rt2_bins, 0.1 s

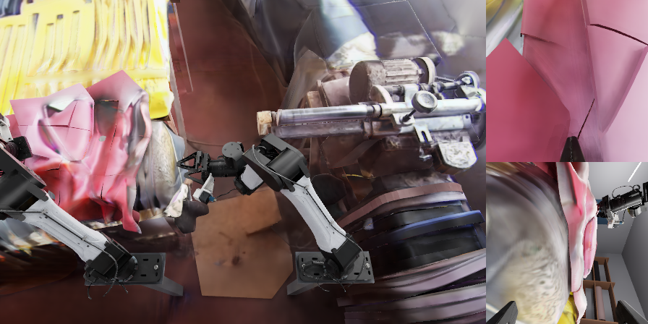R 306 155 4, 3 99 -12, 0 12 99, 84. L 340 656 62, 44 27 -85, 40 -91 -8, 0. Camera -123 -27 887, 46 -1 -89, -1 -100 1

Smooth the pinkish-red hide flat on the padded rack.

0 128 128 128 128 128 128 30 128 128 128 128 129 128 255
